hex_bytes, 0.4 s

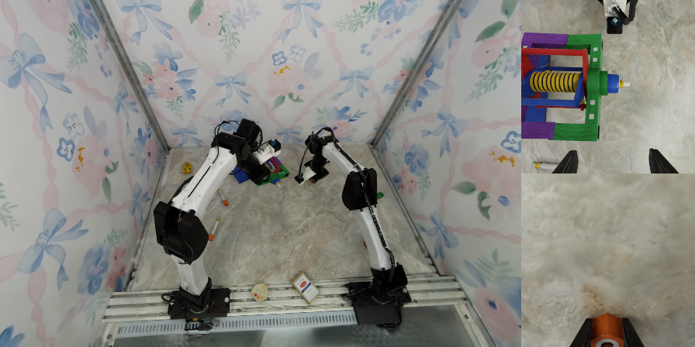R 261 842 631, 0 100 1, -53 -1 85, 21. L 10 610 483, 41 87 28, 56 0 -83, 54. Camera 859, 1 78 62, 100 -1 0

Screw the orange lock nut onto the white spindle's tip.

8087FC6E265D78D7FBFFF8C461B84279E9667E8BF0
